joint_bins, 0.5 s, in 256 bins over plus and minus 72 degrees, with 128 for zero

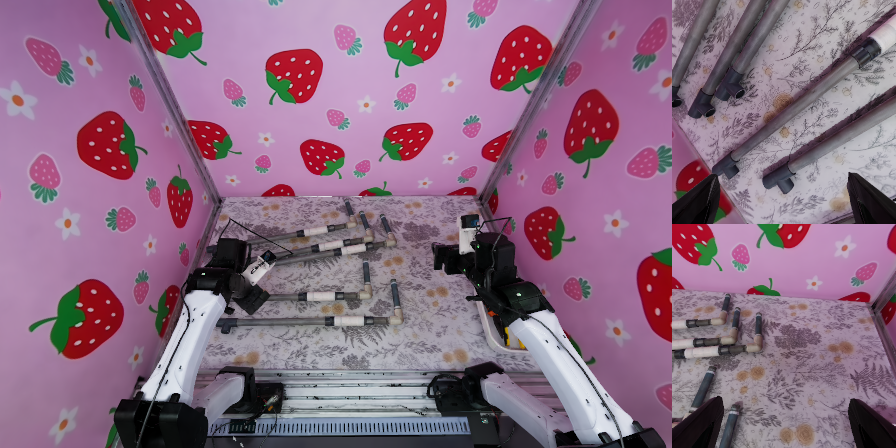R joints 14 51 53 -32 7 4, 309 -256 266, 87 8 -49, 8 -100 -1, 92. L joints -3 61 57 -61 -4 39, 241 302 164, 39 4 -92, -61 -74 -29, 93. Camera -133 45 894, 64 1 -77, -1 -100 -2

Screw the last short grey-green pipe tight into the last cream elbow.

128 128 128 128 128 128 255 135 130 131 127 131 129 255
